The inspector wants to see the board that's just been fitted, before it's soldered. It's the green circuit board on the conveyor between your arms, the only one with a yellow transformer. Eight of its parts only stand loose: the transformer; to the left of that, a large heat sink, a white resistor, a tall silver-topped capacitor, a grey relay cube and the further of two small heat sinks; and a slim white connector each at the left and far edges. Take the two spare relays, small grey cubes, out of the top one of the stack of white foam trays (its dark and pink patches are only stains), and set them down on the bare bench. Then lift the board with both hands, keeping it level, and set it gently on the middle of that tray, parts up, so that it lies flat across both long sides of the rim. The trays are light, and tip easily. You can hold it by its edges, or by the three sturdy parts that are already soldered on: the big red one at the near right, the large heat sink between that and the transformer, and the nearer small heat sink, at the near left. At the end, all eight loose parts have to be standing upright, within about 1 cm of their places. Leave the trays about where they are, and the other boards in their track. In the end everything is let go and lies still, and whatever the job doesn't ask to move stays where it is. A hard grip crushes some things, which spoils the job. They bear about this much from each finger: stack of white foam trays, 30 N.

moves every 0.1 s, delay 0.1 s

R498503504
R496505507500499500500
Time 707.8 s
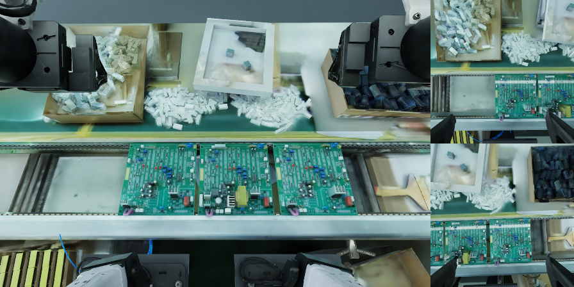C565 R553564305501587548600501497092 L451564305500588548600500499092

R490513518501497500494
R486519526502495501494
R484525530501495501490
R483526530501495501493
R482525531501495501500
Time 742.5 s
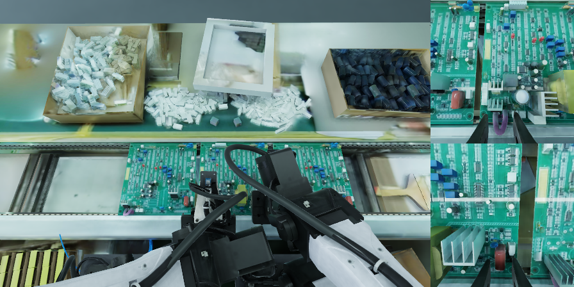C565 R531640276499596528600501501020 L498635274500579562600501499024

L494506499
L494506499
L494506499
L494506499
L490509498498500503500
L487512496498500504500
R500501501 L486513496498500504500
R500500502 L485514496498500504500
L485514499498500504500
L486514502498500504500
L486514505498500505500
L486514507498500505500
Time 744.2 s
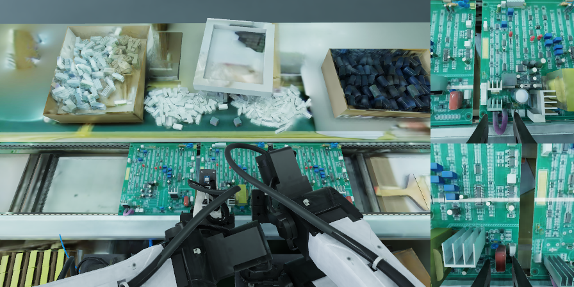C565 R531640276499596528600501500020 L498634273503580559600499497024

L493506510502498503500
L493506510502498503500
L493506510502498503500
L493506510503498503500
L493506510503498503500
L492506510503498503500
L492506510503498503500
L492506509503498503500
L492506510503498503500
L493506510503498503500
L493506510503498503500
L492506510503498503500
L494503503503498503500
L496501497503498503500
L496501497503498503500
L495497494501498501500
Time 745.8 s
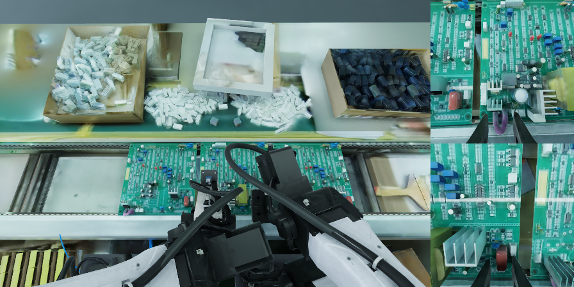C565 R531640276499596528600501501020 L498634273501579561600501498024

L494494491500499499500
L498492493501500497500
L502492497501500496500
L501498501
L501501503
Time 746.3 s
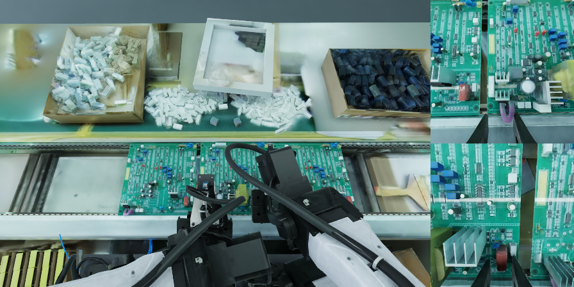C565 R531640276499596528600501501020 L496634271500580560600502497024

L501502503
L499505503
L497507504
L495507502
L493507500499501503500
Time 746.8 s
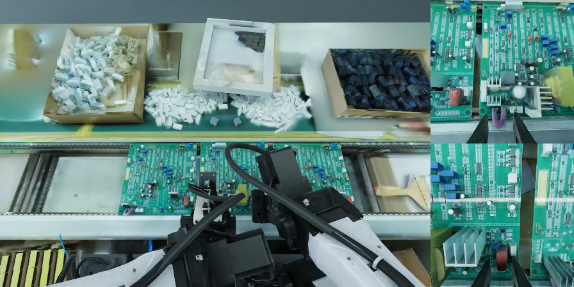C565 R531640276499596528600501501020 L499633273503579561600498498024

L492507499
L492507499
L493507498
L493507498
L495505498
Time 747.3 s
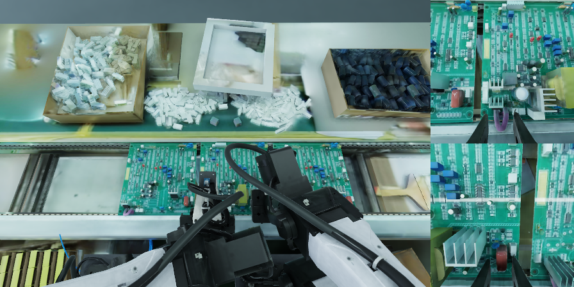C565 R531640276499596528600501501020 L497634273502579561600500498024

L497503499
hold
hold
hold
hold
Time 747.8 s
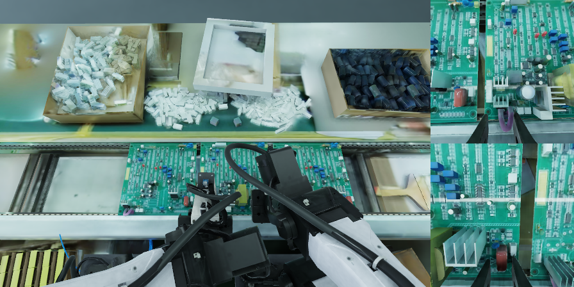C565 R531640276499596528600501501020 L497635273501580560600501497024

hold
R500501501 L499500501500499500506
L498501502500498501506
R501501501 L498502504
L499503505
L499504506
L498505505500500503500
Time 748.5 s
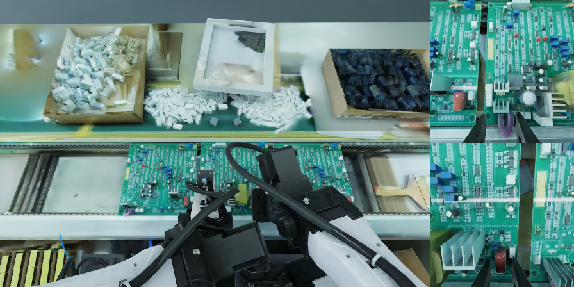C565 R531640277499596528600501500020 L497635274501579561600499500029

L499504505500501504500
L500503504500501503500
L500502503
L500501502
hold
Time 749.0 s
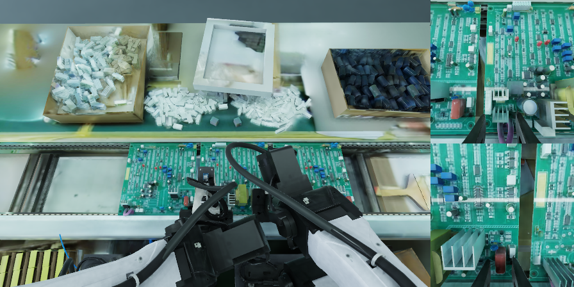C565 R531640277499596528600501501020 L497636276500579561600501499029

hold
hold
hold
hold
hold
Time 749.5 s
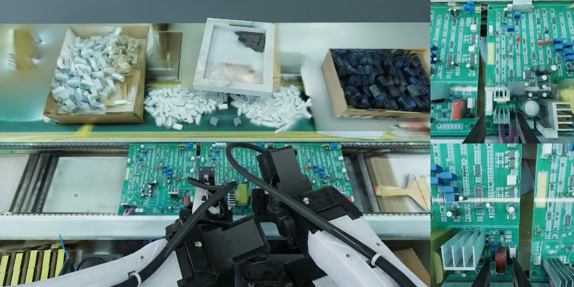C565 R531640277499596528600501501020 L496636276499579561600502499029

hold
hold
R500500500500500500490 L501499500500500500485
R500500500500500500490 L501499500500500500485
R500500500500500500495 L501499500500500500493
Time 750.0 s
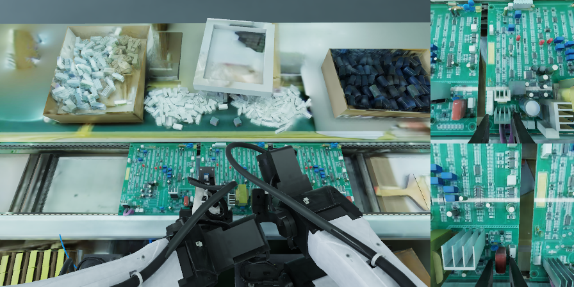C565 R531640277498596528600502501011 L497637276499579561600502499016

hold
hold
hold
R500500500500500500489 L501499500500500500484
R500500500500500500489 L501499500500500500484
R500500500500500500490 L501499500500500500485
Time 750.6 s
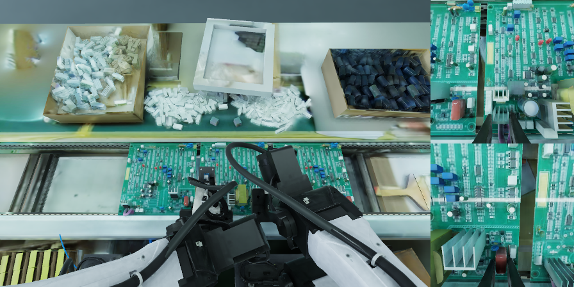C565 R531640277498596528600502501011 L497637276499579561600502499016

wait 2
R500499500 L501498501
R500497500 L501496501
R500495501 L502494501
R500493501 L503493502
R500492502 L503492503
R500490503 L502491503502500499490
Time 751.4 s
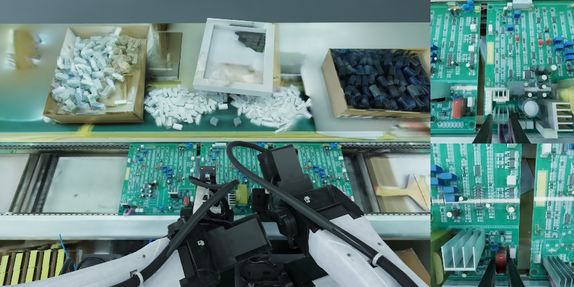C565 R531640276499596527600502500011 L497636276498580560600503499016

R500487504 L501488504503500499490
R499485506 L501485506503500499490
R499483507503499500490 L500483507504500499490
R499482508503499500490 L500482508503500499490
R499481508 L500482508503501500490
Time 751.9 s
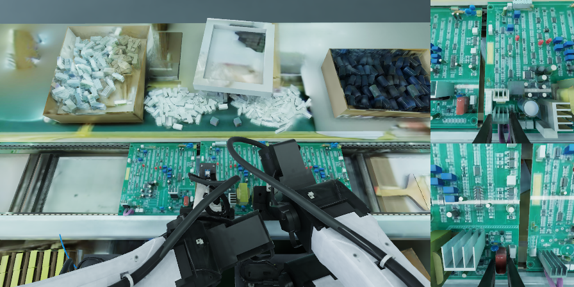C565 R531636277499597526600501501011 L497632276498581559600502499016

R500481508 L501481509503501500490
R500484506 L501485507
R500487505 L501487506
R500490504 L501491505
R500492504 L501492505
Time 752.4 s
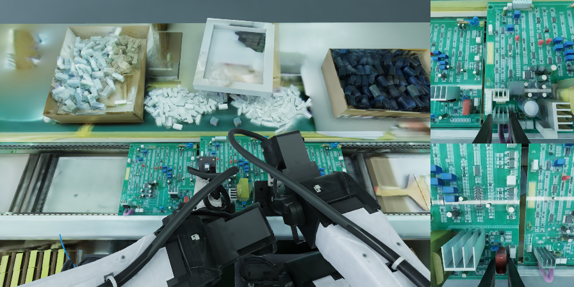C565 R531632278499597526600501501011 L497628277498581559600502500016

R500493504 L500493505
R499493504 L500494505
R499493504 L500494504
R499494503 L500495504
R499496502 L500496503
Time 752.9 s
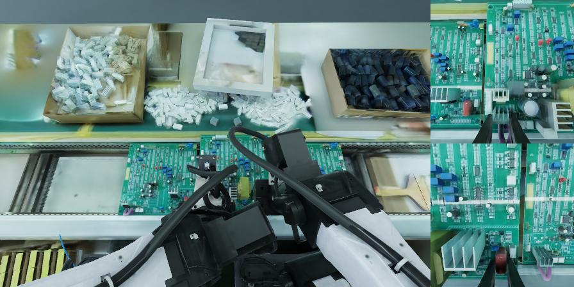C565 R532631279499596527600501500011 L497627278499580560600502499016

R499498501 L500498502
hold
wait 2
R500498501 L500498501
R500495502 L500496502
R500490504 L500490504
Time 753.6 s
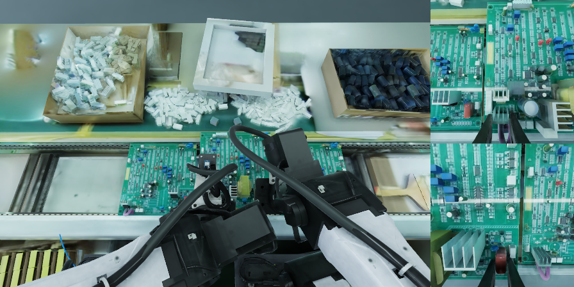C565 R532630279499596529600501500011 L497626279499579561600502499016

R500486505499500500490 L499486506
R499480507 L499480509
R499476509 L499476510499501500490
R499470512499501500490 L499470513
R499466513 L499465515499502501490
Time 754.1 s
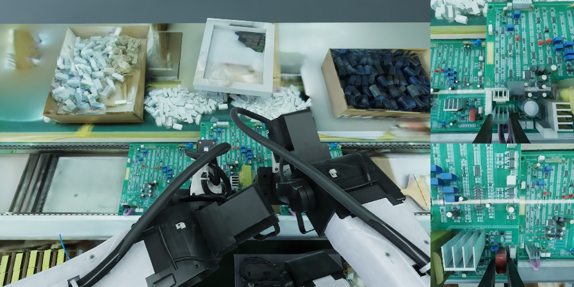C565 R532620283500596529600500499011 L497616283500579561600501498016

R499462520499502501490 L499462522
R499461525 L499461528500503501490
R499470531499502501490 L499470533499503501490
R499480533 L500480535499503501490
R500490528498502501490 L501491530498503501490
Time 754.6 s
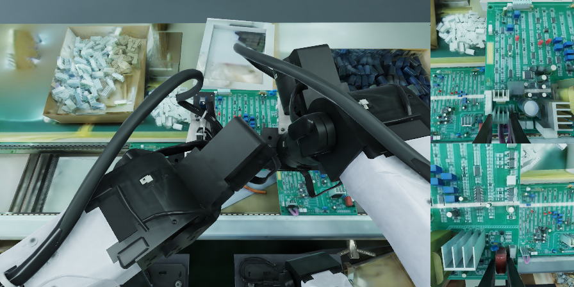C565 R531603295500595530600500497011 L497600295502578563600501496016

R501497529498503500490 L502497532498504501490
R501501533498503500490 L502501536498504501490
R501503532498503500490 L502503534498503501490
R501504533 L502504536498503501490
R501503536 L502503539499503501490
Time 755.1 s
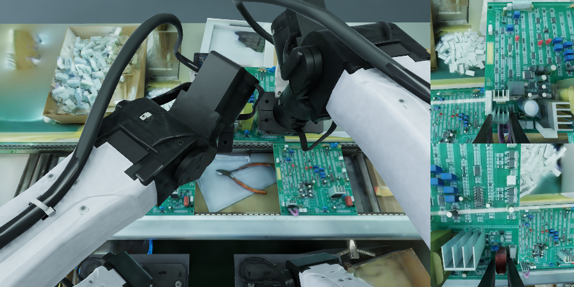C565 R531602308502596529600500495011 L497598309504579562600500494016

R501503535500502501490 L502503537499503501490
R501504535 L502504537499503501490
R501504536499502500490 L503504539499503501490
R501504535 L503504537
R501505535499502500490 L503505537499503500490
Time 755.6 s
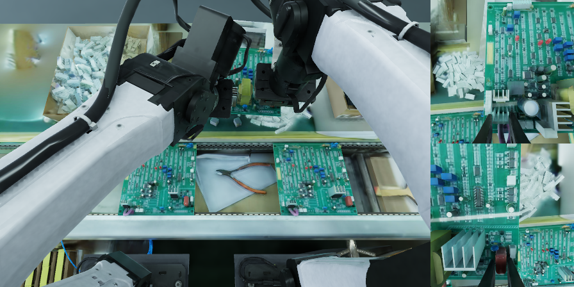C565 R531602324502596529600501493011 L497598326504579562600501492016

R501505537 L504505539499503500490
R502504534499503500490 L504505537499503500490
R502505534499503500490 L505506537499504500490
R502505536499503500490 L506506539499504500490
R503505533499503500490 L506506536499504500490
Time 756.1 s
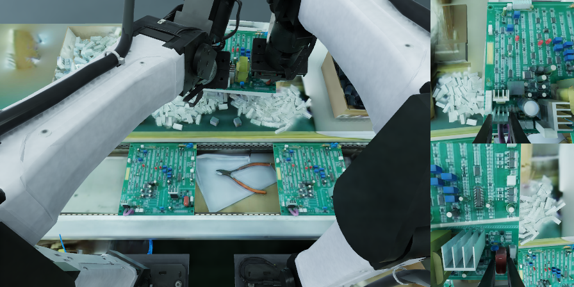C565 R530602340502596530600501491011 L496598342505578562600501490016

R503506532499503500490 L506508536499504499490
R503506530499503500490 L506508534499504499490
R502506526499503500490 L506507529498504499490
R502511520498503500490 L506512523498504499490
R502513516498503500490 L506514518498503499490
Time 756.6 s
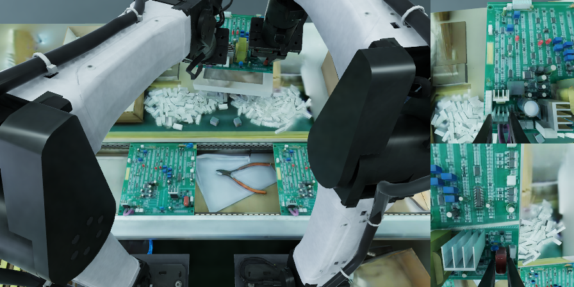C565 R530602352502595530599501489011 L496599355506578562599502488016

R502515514 L506516516498503499490
R503513511 L506514513498503499490
R503513507 L507514509499503499490
R503513505 L507514506
R503514504 L506515505
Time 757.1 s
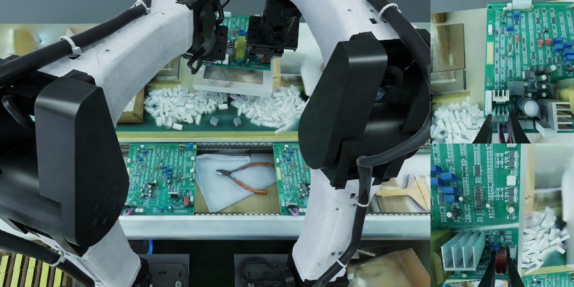C565 R530605356502595530599501489011 L496601359506578562599502487016

R502517502 L506518503
R502518500497501499490 L505520501497502499490
R502521498496501500490 L505522499496502499490
R501523497496501500490 L505524498496501499490
R501522496496501500490 L505523497496501499490
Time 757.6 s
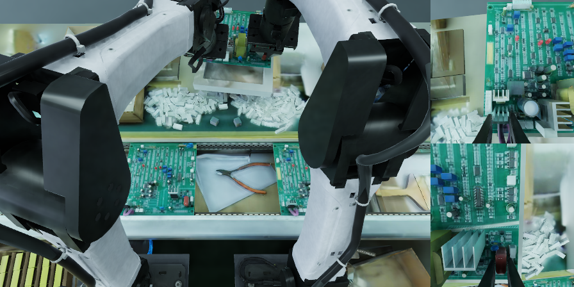C565 R531605358502595532599502488011 L497602361507576564599502487016

R501521494495501499490 L505523495495501499490
R501519494495501499490 L505520495495501499490
R502518495496501499490 L505520496495501499490
R502518495496501499490 L505520496496501499490
R502518495496501499490 L505520496496501499490
R502514495496501499490 L504516496496501499490
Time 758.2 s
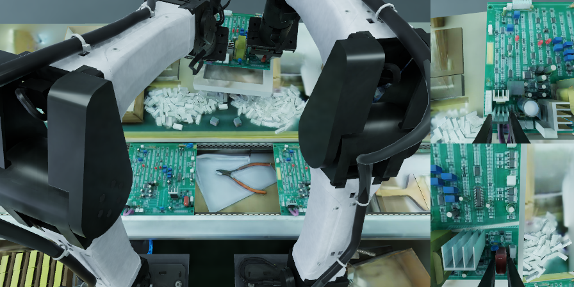C565 R531608358503595531599501488011 L497605361507578563599502487016

R502509497 L504510497
R501505498 L502506498
R501502499 L501503499
L501502499
hold
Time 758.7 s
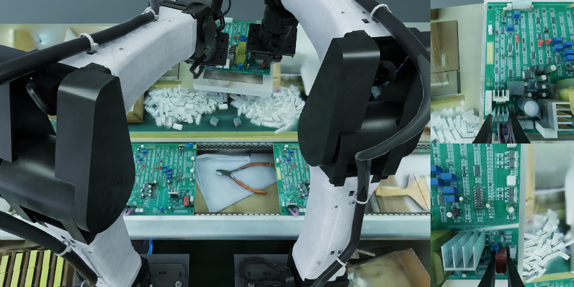C565 R531611357503596528599500487011 L497607360508579561599501486016

hold
R500501500
R500502500 L500502500
R500504500 L500503500
R500506500499500501490 L499505500
R499507500 L499506501
R498506501 L499505501500500501490
R498506501 L499505501
R498506501 L499504502
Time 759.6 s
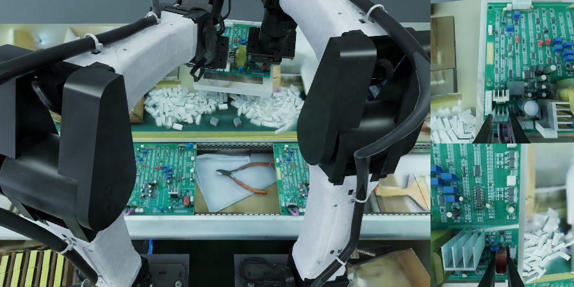C565 R532613356504596527599500487011 L497610360509580560599500486016

R497505501 L499503502
R497504501 L499502501
R497503500 L498501501
R498502500
R498502500
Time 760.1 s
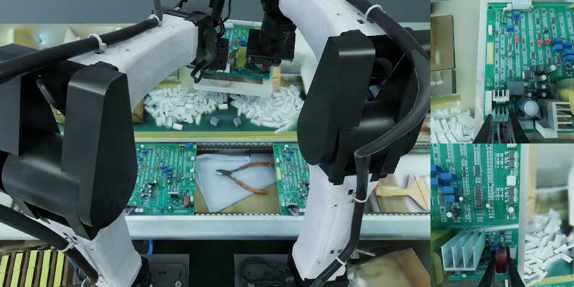C565 R532614357504596528599500487011 L497611360508579560599500486016

R498502500
R498502500
R498502499
R498501499
hold
hold
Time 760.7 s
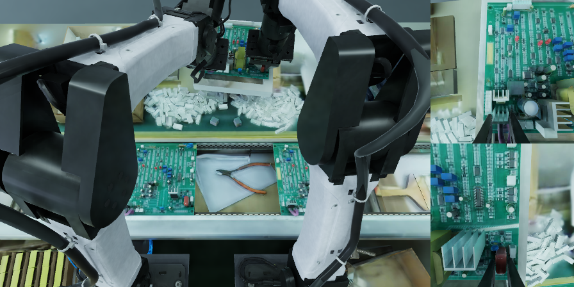C565 R531614357503596528599501487011 L497611361508579560599501486016

hold
R500500499499500500514 L501500500499500500509
hold
R500500499500500500496
R500500499500500500487
R500500499499500500494
hold
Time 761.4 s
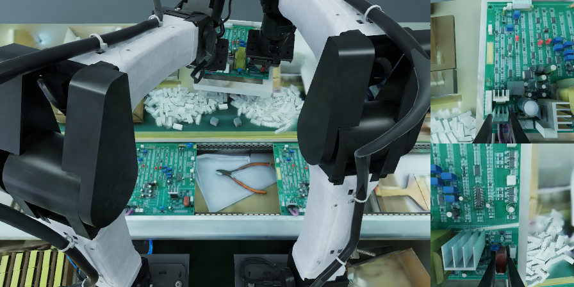C565 R531615357503596528599501487011 L497611361508579560599501486016

hold
hold
R500493501502500500508 L500493500502500499514
R500487501503500500508 L500487500503500499507
R500479502505500500505 L500478501505500498500
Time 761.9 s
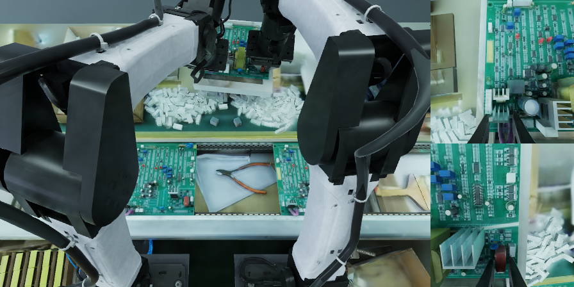C565 R531615356503596527599500487018 L497611360507580559599502486026

R500471502507500501500 L501470501507500497500
R500463503510500501500 L501461501510499496500
R499456503512500501500 L501452501512499496500
R500459502511500501500 L500448500512499495500
R500465501510500501500 L499450500512499495500
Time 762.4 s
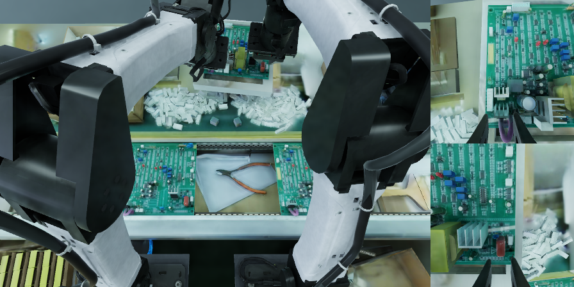C565 R531606356502594533599502487018 L497606360508578562599501486023

R500474501507500501500 L499459500510499496500
R500480501506500500500 L500465500509499496500
R500485502505500500500 L500470500508499497500
R500487502504500500500 L500472500507499497500
R500487502504500501500 L500473500507499497500
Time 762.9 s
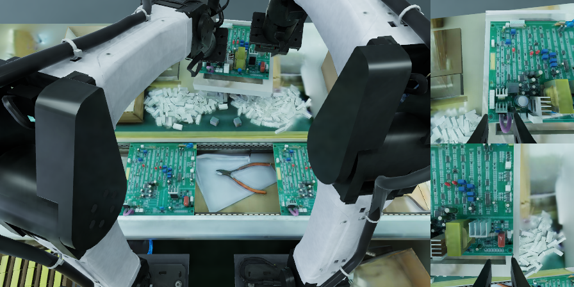C565 R531602356502593536599503487018 L497602360509576564599501486023

R500488502504500501500 L500473500507499497500
R499488502504500500500 L500473500507499497500
R499488502504500500500 L499473500507499497500
R500489502504500500500 L499477500506499497500
R500492502 L500486501504499498500
R500496501 L500498500
L500503500
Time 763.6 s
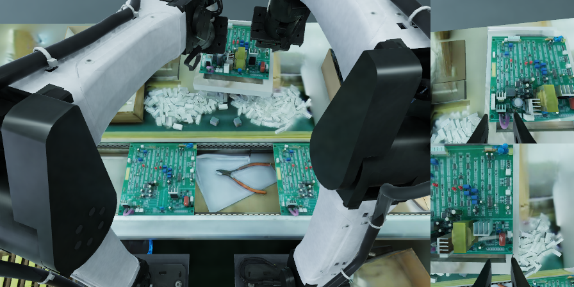C565 R531599356502592540599504487018 L497595360511571569599499486023

L500504500
L500504500
L500504500
L500504500
L500504500
